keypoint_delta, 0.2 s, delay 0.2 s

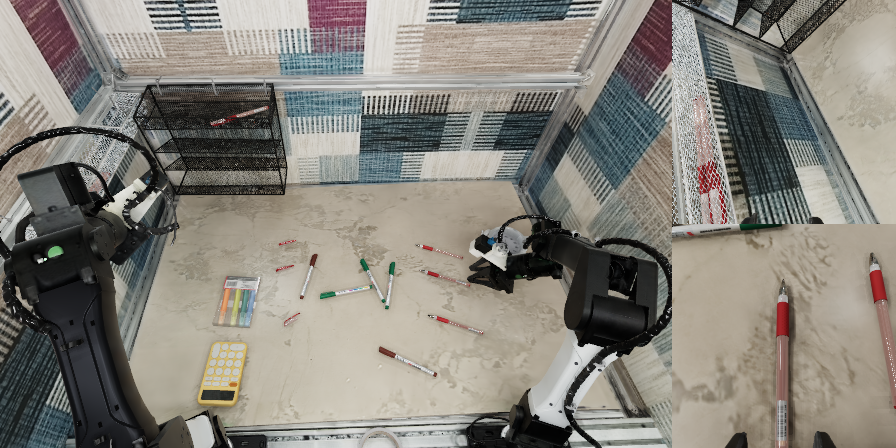R 341 817 495, -70 67 26, 35 1 94, 32. L -369 481 404, -25 62 75, 67 67 -33, 24. Camera 880, -1 78 63, 100 1 0

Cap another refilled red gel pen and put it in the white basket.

R500500500501500504498500496 L516541498536503500539515504
